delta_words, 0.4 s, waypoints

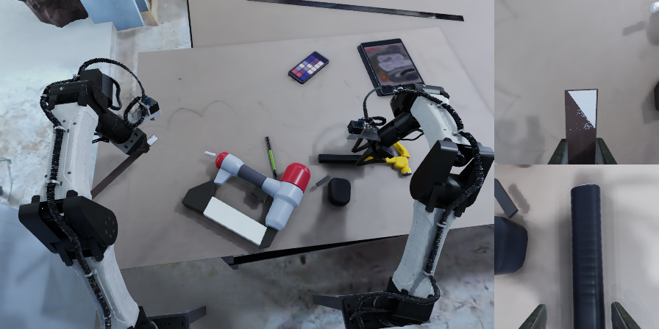R 323 747 368, -55 81 -20, 4 27 96, 51. L -300 648 354, 20 97 10, 77 -10 -63, 21. Camera 791, -2 91 42, 100 2 0

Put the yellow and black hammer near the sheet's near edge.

R right 10 up 30 away 16 tipaway 3 cw 6 tipright 7 open 1 L right 0 close 21
